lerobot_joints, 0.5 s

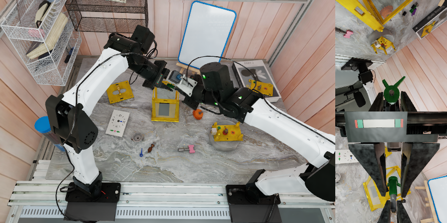R joints 44 77 69 -23 -1 -30, 297 -7 289, 59 62 -51, 80 -42 42, 6. L joints -27 105 110 -70 42 -88, 314 18 282, -3 -73 -68, 79 -43 44, 22. Camera -151 41 839, 54 -2 -84, 1 -100 2
{"right_j1.pos": 44.5, "right_j2.pos": 76.6, "right_j3.pos": 68.8, "right_j4.pos": -22.6, "right_j5.pos": -1.0, "right_j6.pos": -30.4, "right_grip.pos": 6, "left_j1.pos": -26.9, "left_j2.pos": 104.7, "left_j3.pos": 109.6, "left_j4.pos": -70.3, "left_j5.pos": 42.0, "left_j6.pos": -87.6, "left_grip.pos": 24}

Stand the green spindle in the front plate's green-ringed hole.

{"right_j1.pos": 44.5, "right_j2.pos": 76.6, "right_j3.pos": 68.8, "right_j4.pos": -22.6, "right_j5.pos": -1.0, "right_j6.pos": -30.4, "right_grip.pos": 0, "left_j1.pos": -22.0, "left_j2.pos": 106.3, "left_j3.pos": 120.1, "left_j4.pos": -83.2, "left_j5.pos": 43.9, "left_j6.pos": -81.3, "left_grip.pos": 26}
